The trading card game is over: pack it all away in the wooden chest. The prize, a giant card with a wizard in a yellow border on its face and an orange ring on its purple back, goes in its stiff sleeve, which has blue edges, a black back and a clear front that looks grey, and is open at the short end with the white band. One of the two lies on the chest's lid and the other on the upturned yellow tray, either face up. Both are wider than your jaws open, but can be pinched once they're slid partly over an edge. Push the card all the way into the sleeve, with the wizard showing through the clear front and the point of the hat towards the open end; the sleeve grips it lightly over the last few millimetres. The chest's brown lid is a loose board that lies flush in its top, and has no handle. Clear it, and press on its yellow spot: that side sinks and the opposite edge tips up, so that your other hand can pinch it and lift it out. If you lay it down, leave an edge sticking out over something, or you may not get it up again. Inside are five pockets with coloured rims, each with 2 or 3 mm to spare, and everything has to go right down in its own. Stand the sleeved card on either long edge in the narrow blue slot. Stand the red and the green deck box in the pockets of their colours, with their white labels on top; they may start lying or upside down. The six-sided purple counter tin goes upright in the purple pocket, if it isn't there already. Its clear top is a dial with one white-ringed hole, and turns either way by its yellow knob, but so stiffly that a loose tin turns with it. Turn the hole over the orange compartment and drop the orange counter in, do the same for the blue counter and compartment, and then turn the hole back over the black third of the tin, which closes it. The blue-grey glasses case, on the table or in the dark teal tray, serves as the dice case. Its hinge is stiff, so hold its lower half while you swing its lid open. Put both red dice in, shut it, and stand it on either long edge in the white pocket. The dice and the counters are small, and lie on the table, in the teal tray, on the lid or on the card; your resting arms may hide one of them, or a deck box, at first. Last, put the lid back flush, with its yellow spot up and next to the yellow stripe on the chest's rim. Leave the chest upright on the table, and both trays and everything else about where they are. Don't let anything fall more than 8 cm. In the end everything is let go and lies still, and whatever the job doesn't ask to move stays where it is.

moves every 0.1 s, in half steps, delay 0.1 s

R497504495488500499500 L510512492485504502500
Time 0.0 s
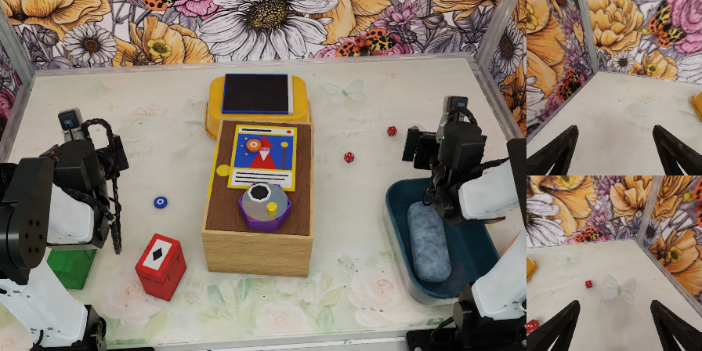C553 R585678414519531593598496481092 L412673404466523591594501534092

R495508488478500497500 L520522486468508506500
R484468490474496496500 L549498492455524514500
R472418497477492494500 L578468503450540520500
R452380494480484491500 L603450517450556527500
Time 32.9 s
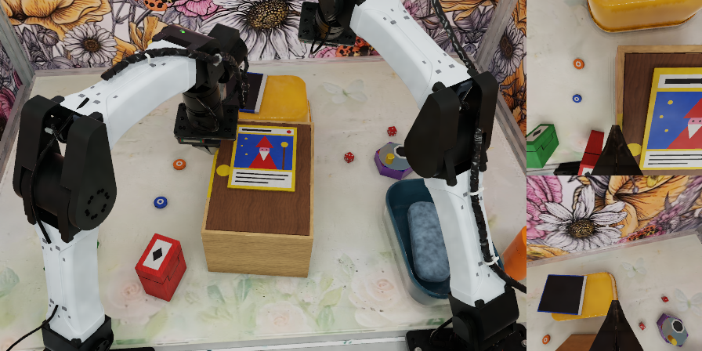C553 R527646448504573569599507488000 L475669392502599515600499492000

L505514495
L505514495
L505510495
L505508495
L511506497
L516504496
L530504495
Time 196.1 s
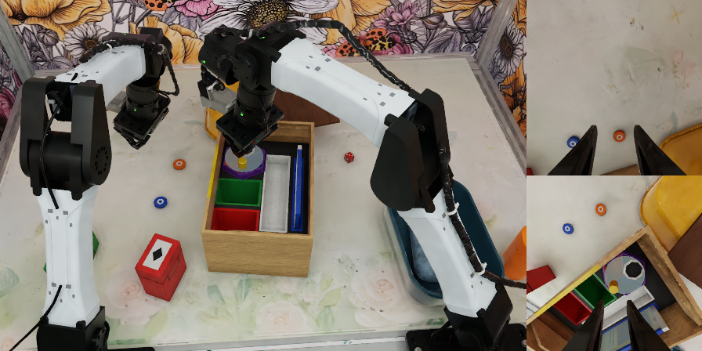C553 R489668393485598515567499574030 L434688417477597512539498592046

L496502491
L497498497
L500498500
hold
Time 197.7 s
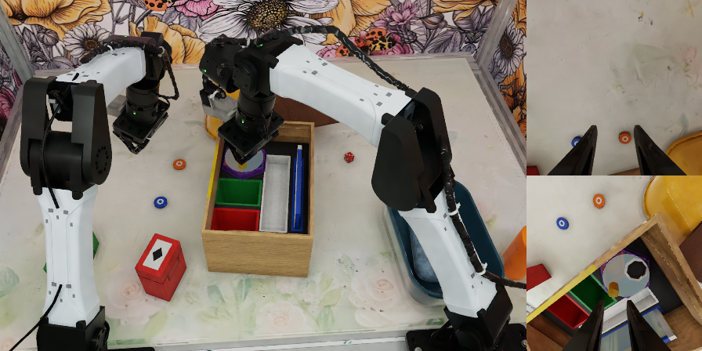C553 R490674392487598513567499574030 L434688416477597510539500592046

R483508512508500508500
R485504511506500508500
R487502509507500506500
R488502507505500505500
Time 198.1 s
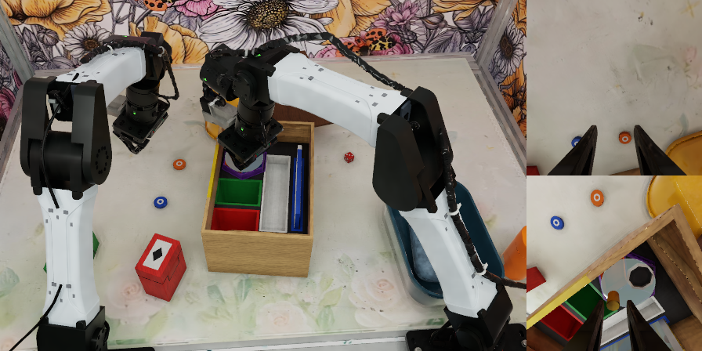C553 R489677393486598514567499574030 L434688416477597510539500592046

R491504504
R493504502503500503500
R495500503
R493496504
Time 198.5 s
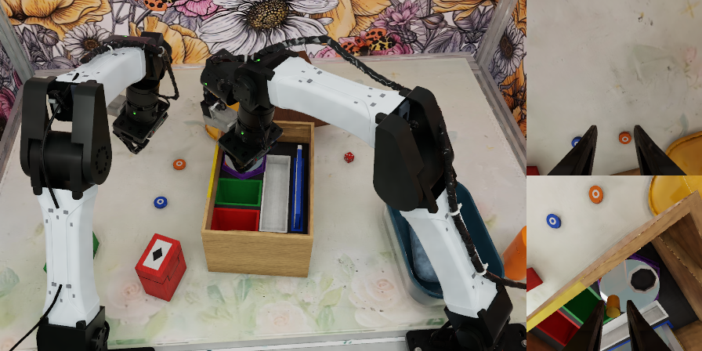C553 R489679392487598513567499574030 L434688416477597510539500592046

R493496504
R493496504
R493496504
R493496504
R493496504
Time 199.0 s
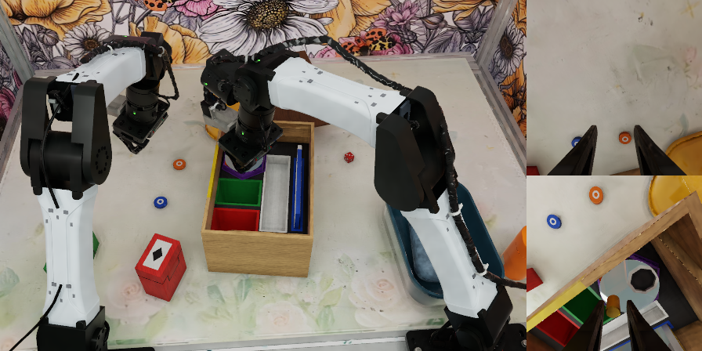C553 R489679393486598514567499574030 L434688416477597510539500592046

R493496502
R496496501
R498496500
hold
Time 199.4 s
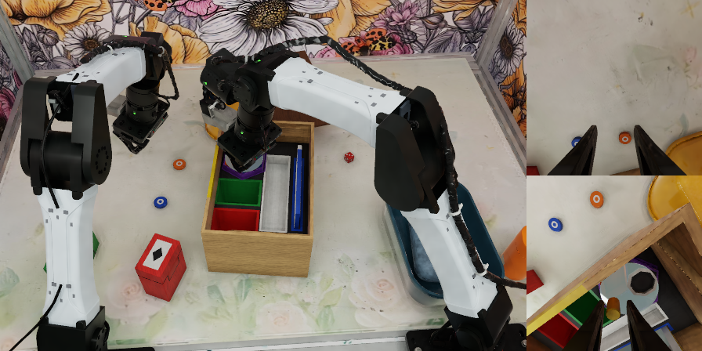C553 R489679393485598515567499574030 L434688416477597510539500592046

hold
hold
R500498500500500500469
R500498500500500500469
R500500500500500500485
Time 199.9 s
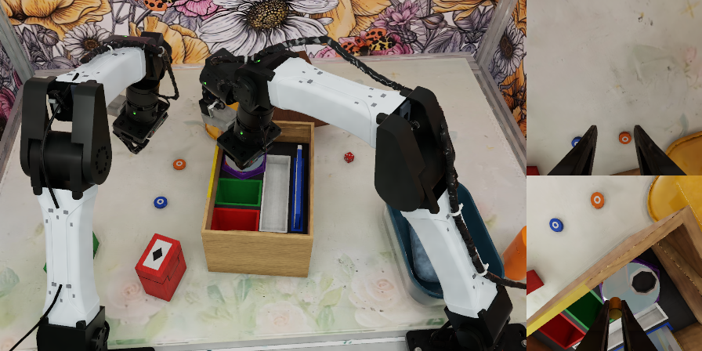C553 R488679393485598515567499574015 L434688416477597510539500592046

R500500500500500500485
R500500500500500500485
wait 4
R504500501
R508500500
R516500504
R523500506
R530500512
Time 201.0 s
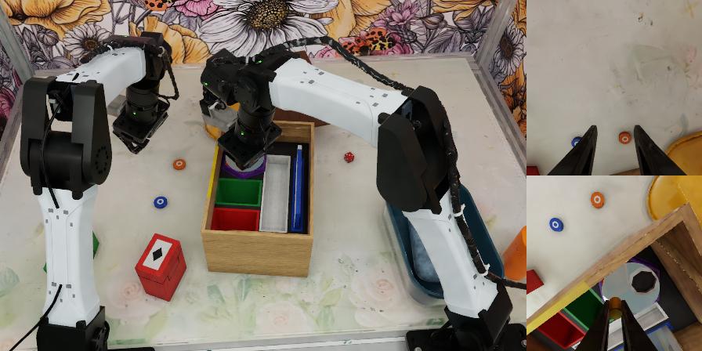C553 R489679393484597516567499575015 L434688416477597510539500592046

R534500513
R536500521
R538500528
R536500536
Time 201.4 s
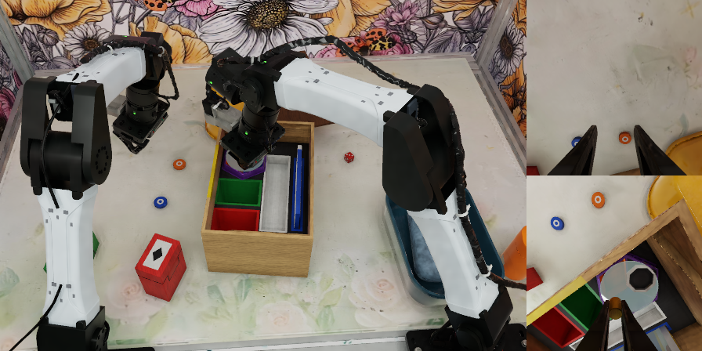C553 R490678393483597515565500576015 L434688416477597510539500592046

R533500541499504496490
R527500542501504496490
R518500544
R509506546
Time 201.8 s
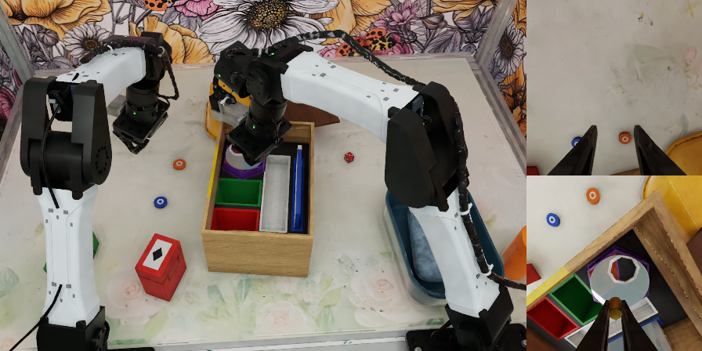C553 R493677395483598513565501576015 L434688416477597510539500592046

R507512547503504497490
R506516551503504497490
R503516552504504499490
R502518550506504500490
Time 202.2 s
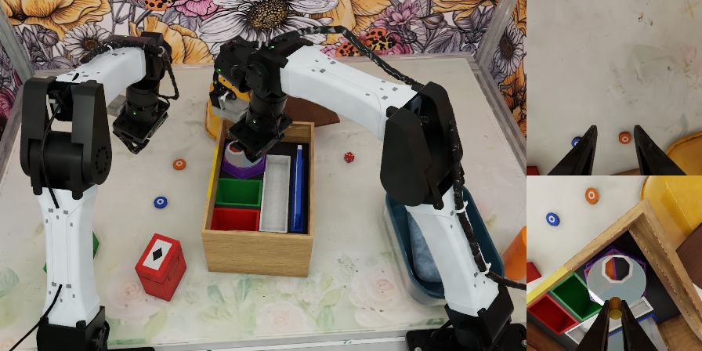C553 R494676396485598511565501576015 L434688416477597510539500592046

R499518547508504502490
R498518543508504502490
R496518542508504502490
R496518542508504502490
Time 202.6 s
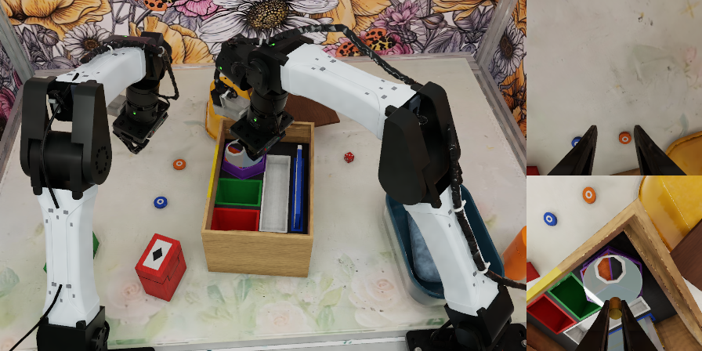C553 R494676396485598511565501576015 L434688416477597510539500592046

R496518542508504502490
R496516540508504502490
R492512531508502502490
R490504516
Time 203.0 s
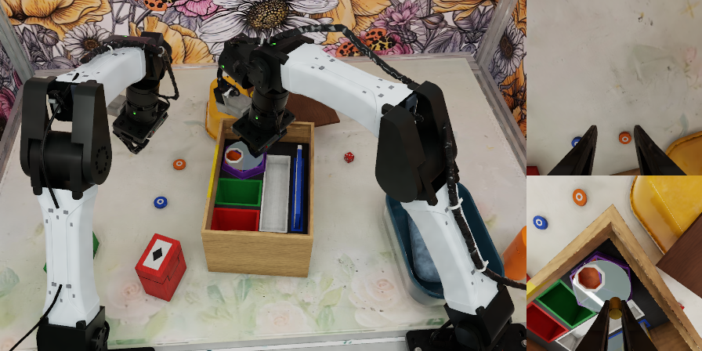C553 R495678402486598514567499574015 L434688416477597510539500592046

R492498500
R496498493
R496498493
R496498493
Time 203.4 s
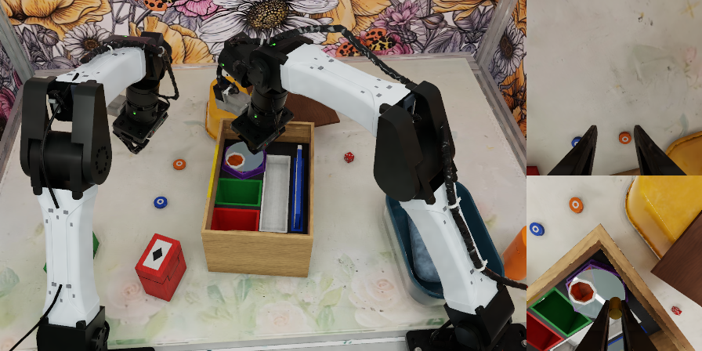C553 R494679403485598516567498574015 L434688416477597510539500592046

R498498493
R499498496
R501498496
R501498496
R501498496
R501498496
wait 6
R501498496498500500514
R500498498498500500511
R500500498498500500509
R506508493
R509512490495500497500
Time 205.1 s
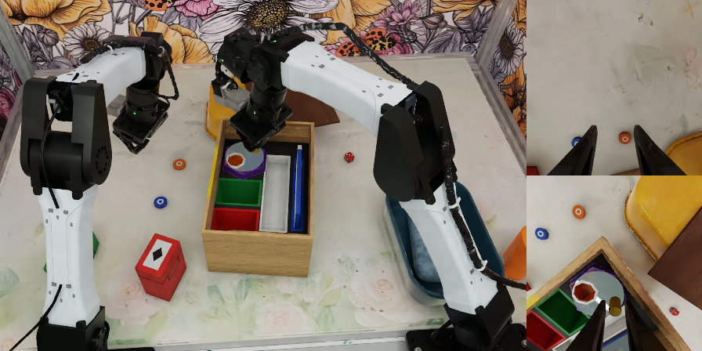C553 R493677404483597517567498574026 L434688416477597510539500592046

R509514490495500497500
R509514490495500497500
R506512491
R503506495
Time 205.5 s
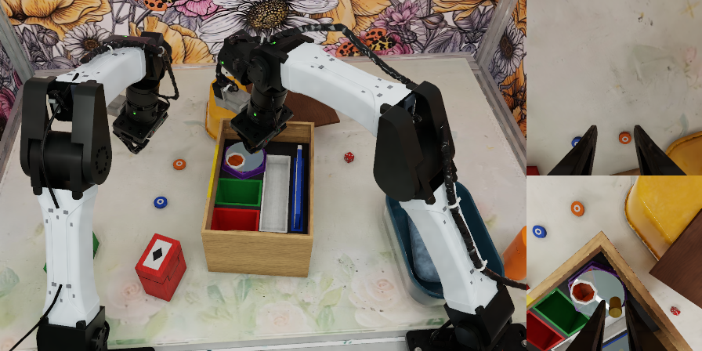C553 R494678403485598516567498574026 L434688416477597510539500592046

R503502497
R503502497
R503502497
R503502497
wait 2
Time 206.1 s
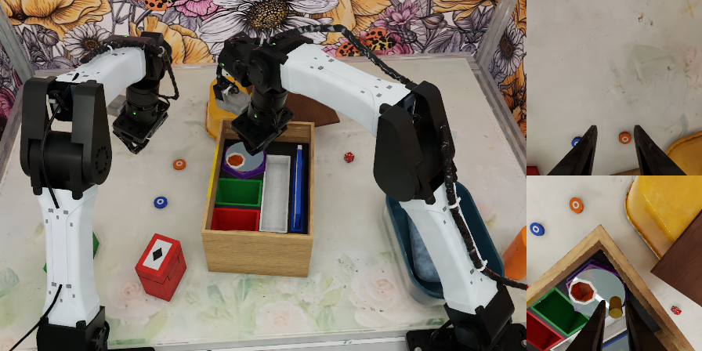C553 R494679402486598515567498574026 L434688416477597510539500592046

hold
R500496502
R500496502
R500496502
R498496500
R498496501
R498496501
R500496502
R498496501
R498496501
R498496501
R498496501
R498496501
R498496501
R498496501
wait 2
